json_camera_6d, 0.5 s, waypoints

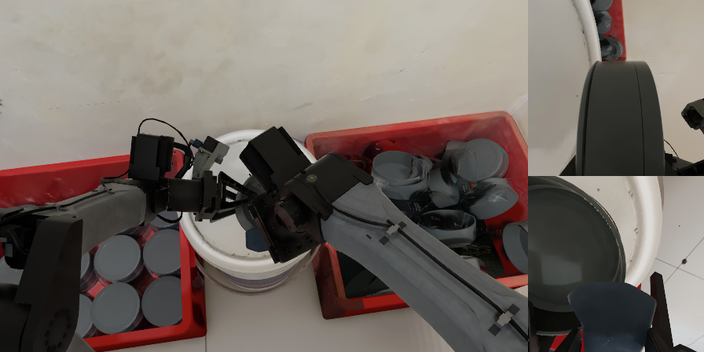R 12 95 614, -22 35 91, 44 87 -22, 47. L -30 45 677, 95 9 29, 30 -36 -88, 43. Camera 718, 0 -44 -90
{"right": {"position": [0.012, 0.095, 0.614], "rotation": [0.870, -0.351, 0.347, 0.440, 0.870, -0.223], "gripper": 0.047}, "left": {"position": [-0.030, 0.045, 0.677], "rotation": [-0.020, -0.930, 0.367, 0.301, -0.355, -0.885], "gripper": 0.043}}

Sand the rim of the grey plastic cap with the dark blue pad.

{"right": {"position": [0.013, 0.082, 0.606], "rotation": [0.876, -0.359, 0.323, 0.429, 0.886, -0.178], "gripper": 0.004}, "left": {"position": [-0.031, 0.047, 0.681], "rotation": [-0.028, -0.932, 0.362, 0.320, -0.352, -0.880], "gripper": 0.000}}
